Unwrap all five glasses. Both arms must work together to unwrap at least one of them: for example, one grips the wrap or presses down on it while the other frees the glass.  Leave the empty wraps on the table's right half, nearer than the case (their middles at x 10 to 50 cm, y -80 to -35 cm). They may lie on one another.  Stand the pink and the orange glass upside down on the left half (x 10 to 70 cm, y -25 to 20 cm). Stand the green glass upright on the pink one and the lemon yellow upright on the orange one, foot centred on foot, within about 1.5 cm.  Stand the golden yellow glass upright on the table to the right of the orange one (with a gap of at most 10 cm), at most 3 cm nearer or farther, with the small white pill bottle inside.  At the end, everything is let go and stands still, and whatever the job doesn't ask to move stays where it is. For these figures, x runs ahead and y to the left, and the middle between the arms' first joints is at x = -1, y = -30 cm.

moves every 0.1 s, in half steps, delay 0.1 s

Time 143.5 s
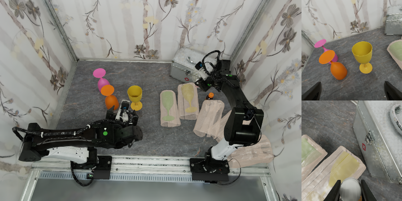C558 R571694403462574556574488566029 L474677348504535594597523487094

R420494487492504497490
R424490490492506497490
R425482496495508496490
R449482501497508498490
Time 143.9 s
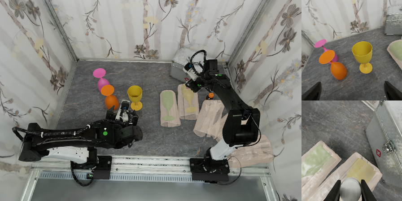C558 R556694400461576551572491569029 L474677348504535594597523487094

R449486501497508498490
R444492501495508496490
R430492500494506495490
R439500501494506495490
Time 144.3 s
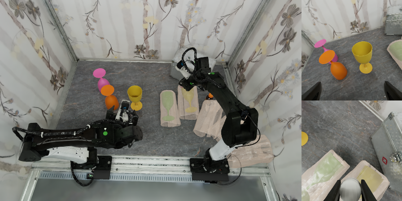C558 R545689399461576551571490569029 L474677348504535594597523487094

R443508502491506496490
R443514499489506494490
R433512499491504496490
R419508494491500496490
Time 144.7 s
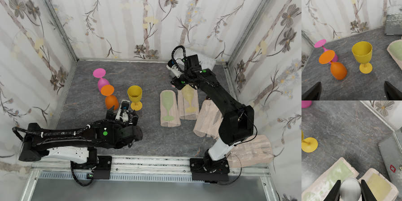C558 R536687398460577550570491571029 L474677348504535594597523487094

R420508492490500497490
R420508492490502497490
R444514495491504496490
R444516495491502496490
